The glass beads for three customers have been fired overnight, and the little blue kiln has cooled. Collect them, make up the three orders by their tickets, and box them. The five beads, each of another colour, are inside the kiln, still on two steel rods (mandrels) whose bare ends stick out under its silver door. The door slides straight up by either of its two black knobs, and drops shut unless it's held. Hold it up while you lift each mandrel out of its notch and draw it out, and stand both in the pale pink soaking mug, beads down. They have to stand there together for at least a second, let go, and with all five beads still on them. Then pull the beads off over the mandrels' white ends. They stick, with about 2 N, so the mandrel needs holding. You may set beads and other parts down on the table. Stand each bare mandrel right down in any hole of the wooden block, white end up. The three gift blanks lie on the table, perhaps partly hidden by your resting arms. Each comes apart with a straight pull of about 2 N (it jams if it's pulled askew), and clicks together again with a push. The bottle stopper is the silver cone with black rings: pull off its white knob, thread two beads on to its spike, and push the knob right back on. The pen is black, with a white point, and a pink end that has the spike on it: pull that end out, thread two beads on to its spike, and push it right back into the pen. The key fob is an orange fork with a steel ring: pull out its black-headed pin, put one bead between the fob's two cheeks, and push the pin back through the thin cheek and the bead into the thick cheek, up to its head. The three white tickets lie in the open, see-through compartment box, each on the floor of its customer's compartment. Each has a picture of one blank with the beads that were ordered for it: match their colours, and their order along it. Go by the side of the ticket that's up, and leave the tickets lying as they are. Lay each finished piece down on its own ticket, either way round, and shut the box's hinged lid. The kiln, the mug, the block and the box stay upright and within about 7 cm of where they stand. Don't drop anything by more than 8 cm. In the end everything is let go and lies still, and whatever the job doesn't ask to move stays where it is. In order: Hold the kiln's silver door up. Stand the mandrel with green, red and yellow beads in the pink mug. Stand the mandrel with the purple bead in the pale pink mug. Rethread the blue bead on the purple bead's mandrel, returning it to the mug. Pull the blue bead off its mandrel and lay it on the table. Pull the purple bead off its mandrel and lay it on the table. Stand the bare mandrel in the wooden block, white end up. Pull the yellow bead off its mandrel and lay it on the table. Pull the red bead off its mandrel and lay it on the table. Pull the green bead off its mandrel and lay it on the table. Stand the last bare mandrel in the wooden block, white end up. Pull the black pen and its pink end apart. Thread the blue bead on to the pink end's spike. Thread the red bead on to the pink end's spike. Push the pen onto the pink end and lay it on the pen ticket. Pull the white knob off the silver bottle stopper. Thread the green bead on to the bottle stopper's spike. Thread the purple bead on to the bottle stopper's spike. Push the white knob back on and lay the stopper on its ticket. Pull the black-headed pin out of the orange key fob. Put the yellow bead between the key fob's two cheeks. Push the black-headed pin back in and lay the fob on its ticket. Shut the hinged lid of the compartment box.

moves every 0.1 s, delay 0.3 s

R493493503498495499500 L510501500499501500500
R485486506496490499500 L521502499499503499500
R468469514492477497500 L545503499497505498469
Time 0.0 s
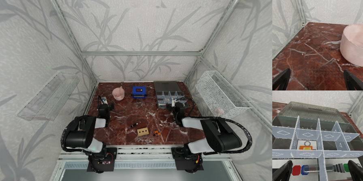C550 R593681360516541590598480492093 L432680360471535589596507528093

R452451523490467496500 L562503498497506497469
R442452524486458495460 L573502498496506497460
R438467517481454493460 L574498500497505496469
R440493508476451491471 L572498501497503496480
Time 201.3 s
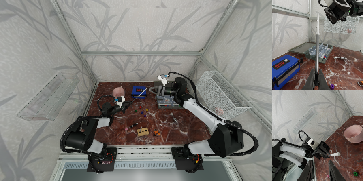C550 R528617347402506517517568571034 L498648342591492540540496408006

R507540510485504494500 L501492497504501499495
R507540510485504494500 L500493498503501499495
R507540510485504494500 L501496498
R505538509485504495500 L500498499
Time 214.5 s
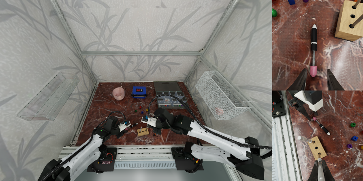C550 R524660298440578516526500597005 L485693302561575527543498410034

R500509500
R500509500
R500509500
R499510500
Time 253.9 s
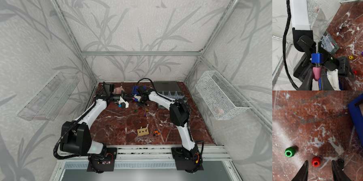C550 R513691359473595517545497589037 L502637341598521507484587454013

R507504493497500497500
R502500497
hold
R499498501
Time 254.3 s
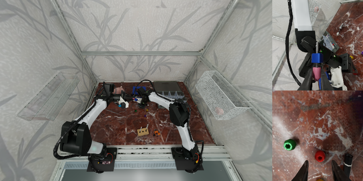C550 R517694355479597511545500589037 L502637341598521507484587454013

R499498502
R499498502
R498498502
R498498501
R498498501
R499498502
R499498502
R499498502
R498498501
R499498501
R499498501
R499498502
R499498501
R499502502
R498505504
R498509504
R499513502
R499517501
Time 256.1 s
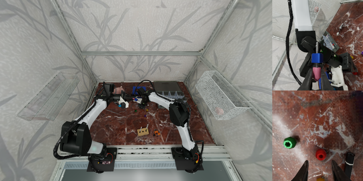C550 R516694355478597512545499589037 L502637341598521507485587454013

R501521500
R503522498497500498500
R504522496497500498500
R504520495497500498500
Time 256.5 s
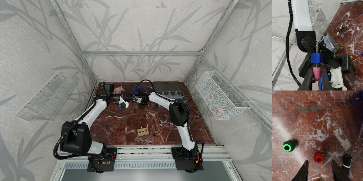C550 R515694357476596514545498589037 L502637341598521507485587454013

R504518495497500498500
R504516496497500498500
R504516496497500498500
R504517495497500498494
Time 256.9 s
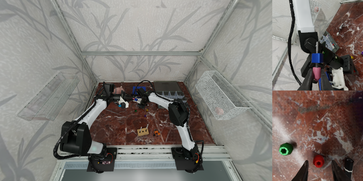C550 R515696356476596514545498589037 L502637341598521507485587454013

R504517495497500498494
R505517495496500498464
R505516495496500498468
R505516495496501498485
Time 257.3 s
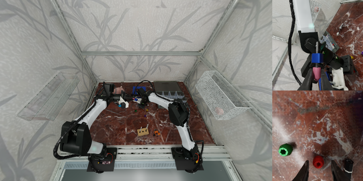C550 R515696357476596514545498589032 L502637341598521507485587454013

R505517494496500497485
R505517494496500497485
R505517495496501497490
R505517495496501497490
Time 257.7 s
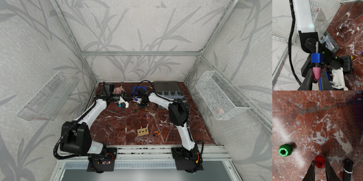C550 R515696357476596514545498589016 L502637341598521507485587454013

R505517494496500497490
R505517494496500497490
R505502494496501497490
R505488494496500497490
R506480494497501498490
R506477493497501498500
R512464490502501507500
R517447489508502516500
R524427484516504528500
R523410486523505538500
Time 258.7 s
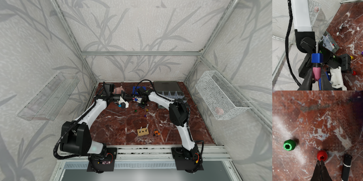C550 R516693355477597512545500589000 L502637341598521507485587454013

R515404485527505545500
R507404484529504548500
R499407480528504548500
R495408475528504548500
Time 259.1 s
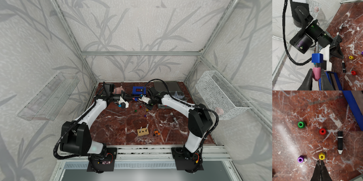C550 R530672346455585528551499586000 L502637341598521507485587454013

R487411470528504549500
R482413466528505550500
R467432467527506548500
R457446470527508547500
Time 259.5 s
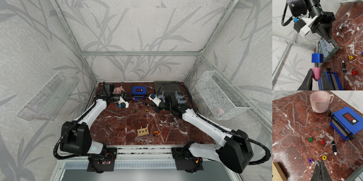C550 R533651336429549550557498582000 L502637341598521507485587454013

R465458492520509536500
R480458511514510528500
R491452524512510523500
R493455522510507518500
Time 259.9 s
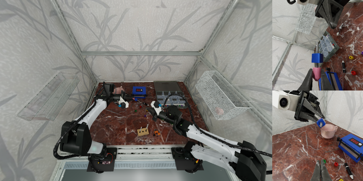C550 R518645322417515554554501584000 L502637341598521507485587454013

R494460515508504514500
R497464510506503512500
R501468505505503510500
R501473504504502509500
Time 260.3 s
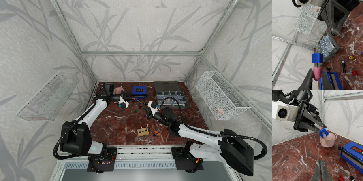C550 R515641328420503560560502580000 L502637341598521507485587454013

R501475504504502509500
R501475503504502509500
R501478503504502508500
R501485502503501505500
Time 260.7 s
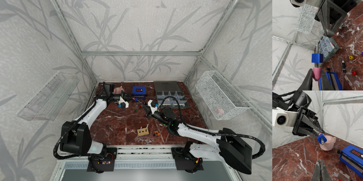C550 R515639329420500561560503580000 L502637341598521507485587454013

R500492501
hold
hold
R500503500
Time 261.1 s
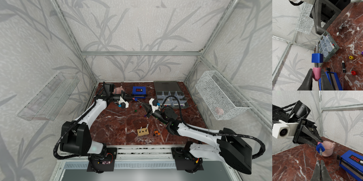C550 R515633329422492562561504579000 L502637341598521507485587454013

R500503500
R500503500
R500503500
R500503500
R500503500
R500503500
R500503500
R500503500
R500502500
R500502500
R500502500
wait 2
R509506500497500496500
R518510500494499492500
R520519518487498482500
R516526534481496474500
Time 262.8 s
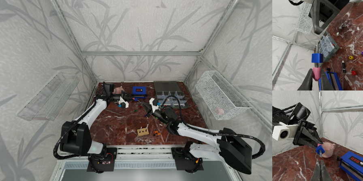C550 R516634330422494562562504578000 L502637341598521507485587454013

R506540542475493466539
R500555538471490461539
R496575524468488458534
R497583514467488457510
